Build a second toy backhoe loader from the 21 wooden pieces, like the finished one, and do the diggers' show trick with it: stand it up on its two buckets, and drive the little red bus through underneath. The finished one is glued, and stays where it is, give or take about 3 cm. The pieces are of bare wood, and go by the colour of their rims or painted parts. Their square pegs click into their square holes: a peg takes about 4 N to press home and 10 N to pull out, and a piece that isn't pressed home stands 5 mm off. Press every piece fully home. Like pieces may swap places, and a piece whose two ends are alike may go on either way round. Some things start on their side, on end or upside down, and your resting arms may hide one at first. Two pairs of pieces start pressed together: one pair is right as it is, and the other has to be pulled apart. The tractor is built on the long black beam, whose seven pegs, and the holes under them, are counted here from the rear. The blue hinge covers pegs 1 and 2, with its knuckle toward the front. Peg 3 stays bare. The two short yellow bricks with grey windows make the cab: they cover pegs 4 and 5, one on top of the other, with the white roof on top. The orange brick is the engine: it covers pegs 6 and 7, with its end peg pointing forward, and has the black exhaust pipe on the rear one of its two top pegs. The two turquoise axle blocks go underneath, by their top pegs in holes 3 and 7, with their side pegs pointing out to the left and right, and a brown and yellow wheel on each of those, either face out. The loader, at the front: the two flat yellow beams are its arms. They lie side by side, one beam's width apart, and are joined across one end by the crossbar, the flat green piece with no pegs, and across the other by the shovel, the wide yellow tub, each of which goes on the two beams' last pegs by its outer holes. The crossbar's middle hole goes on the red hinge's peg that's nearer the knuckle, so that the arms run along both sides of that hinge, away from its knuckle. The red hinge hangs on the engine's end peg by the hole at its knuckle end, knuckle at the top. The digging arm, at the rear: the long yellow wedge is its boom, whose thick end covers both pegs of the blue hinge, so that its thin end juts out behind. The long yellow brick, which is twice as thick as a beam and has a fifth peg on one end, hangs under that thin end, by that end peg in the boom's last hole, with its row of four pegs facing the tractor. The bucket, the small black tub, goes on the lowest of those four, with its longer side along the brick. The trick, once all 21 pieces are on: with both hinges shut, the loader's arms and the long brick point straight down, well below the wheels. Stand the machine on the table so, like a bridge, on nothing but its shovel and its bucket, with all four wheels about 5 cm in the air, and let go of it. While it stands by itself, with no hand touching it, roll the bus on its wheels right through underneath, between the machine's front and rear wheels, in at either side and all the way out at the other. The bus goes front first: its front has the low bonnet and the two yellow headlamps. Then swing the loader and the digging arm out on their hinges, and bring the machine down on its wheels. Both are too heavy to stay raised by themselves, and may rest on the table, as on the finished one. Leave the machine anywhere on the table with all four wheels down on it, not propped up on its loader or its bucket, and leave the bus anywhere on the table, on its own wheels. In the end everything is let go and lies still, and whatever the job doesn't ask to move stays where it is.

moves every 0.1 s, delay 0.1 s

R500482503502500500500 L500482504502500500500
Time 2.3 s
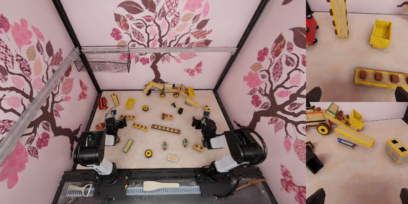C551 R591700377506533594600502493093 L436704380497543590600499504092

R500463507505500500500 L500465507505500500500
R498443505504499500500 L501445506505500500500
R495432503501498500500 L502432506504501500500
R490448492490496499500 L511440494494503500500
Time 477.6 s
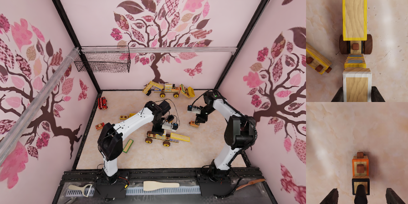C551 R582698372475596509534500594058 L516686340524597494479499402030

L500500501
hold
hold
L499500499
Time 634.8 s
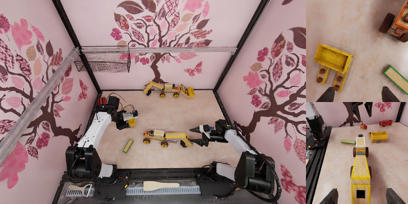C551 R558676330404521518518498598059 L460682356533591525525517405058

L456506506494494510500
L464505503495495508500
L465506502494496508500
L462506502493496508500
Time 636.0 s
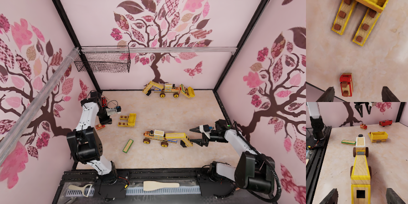C551 R558676330404521518518498598059 L424687366509598519538514409058

L459514501489495505500
L467513497490496504500
L470517495490497504500
L470519496489497503500
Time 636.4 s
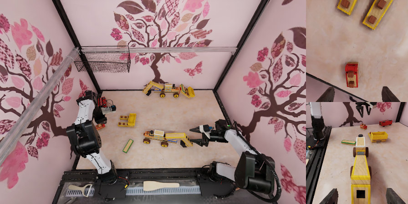C551 R558676330404521518518498598059 L414691368504599514542511410058

L466522498489496503500
L471520497490496503500
L477519494491497502500
L482516495493498502500
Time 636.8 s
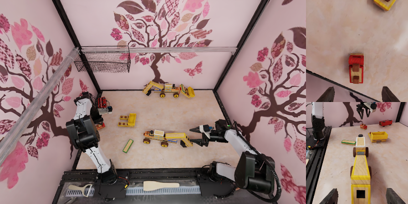C551 R558676330404521518518498598059 L405696369501600507545506411058

L483516497493499501500
L484516496493498501500
L488513496494498501500
L493511495495499501500
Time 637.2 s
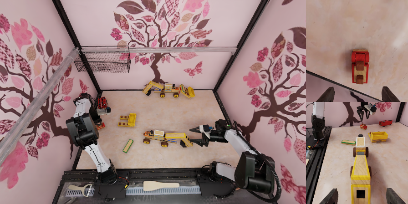C551 R558676330404521518518498598059 L401701370500600503546503411058

L496511494496499500500
L497513493496499500500
L499515491495499499500
L500518489494499498500
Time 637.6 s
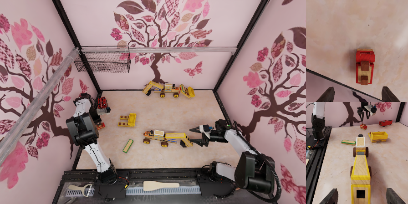C551 R558676330404521518518498598059 L400702372498600506546506411058

L501519487493499498500
L501517488493499498500
L501515488493499498500
L500512488494499498500
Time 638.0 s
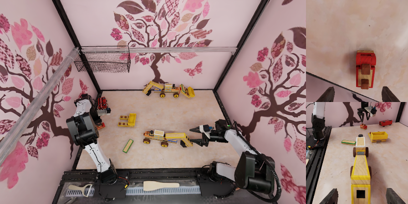C551 R558677330404521518518498598059 L400704371498600505546505411058

L501511487494499498500
L501511487493499498500
L502510487493499498500
L501509488494499498500
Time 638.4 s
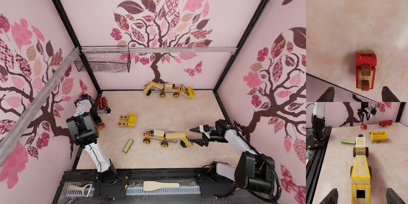C551 R558677330404521518518498598059 L399705371499600504546504411058

L501506490495499499500
L501503493497500499500
L501501496
L501500498
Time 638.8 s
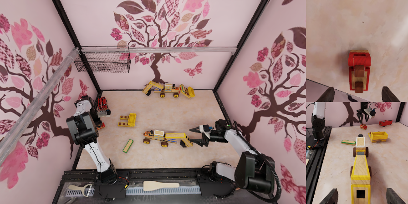C551 R558677330404521518518498598059 L399707369500600500546500411058

hold
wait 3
L501504501
L502508501
L502515502
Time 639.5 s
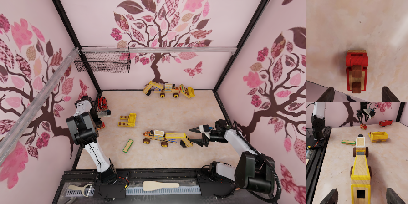C551 R558677330404521518518498598059 L400707367500600499546499411058

L501519504
L500516506
L499514508
L498512509503501502500
